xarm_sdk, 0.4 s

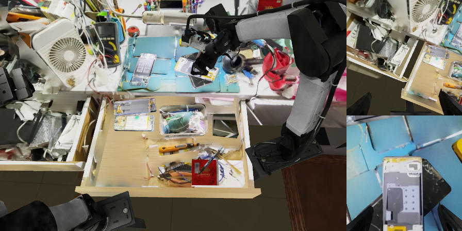R 405 -164 45, 36 38 -85, 73 -68 1, 88. L 276 353 305, 49 1 -87, 1 -100 -1, 92. Camera -110 69 714, 45 -10 -89, -32 -94 -6
right.set_servo_cartesian([404.7, -163.7, 44.9, 179.7, -31.5, 47.3])
right.set_gripper_position(818)
left.set_servo_cartesian([276.3, 352.7, 305.1, -179.7, -29.3, 0.2])
left.set_gripper_position(850)

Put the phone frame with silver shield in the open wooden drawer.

right.set_servo_cartesian([389.9, -159.4, 30.0, 181.1, -31.3, 47.6])
right.set_gripper_position(822)
left.set_servo_cartesian([276.3, 352.7, 305.2, -179.6, -29.3, 0.2])
